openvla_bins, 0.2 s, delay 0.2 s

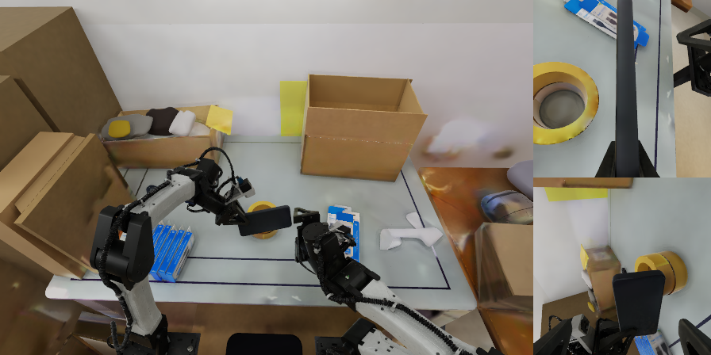R 90 134 752, -24 -36 90, 8 92 39, 93. L -65 131 825, 77 51 38, 14 45 -88, 14. Camera 850, -1 -66 -75

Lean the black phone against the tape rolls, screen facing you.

137 129 126 127 127 127 255 127 133 136 140 136 138 0
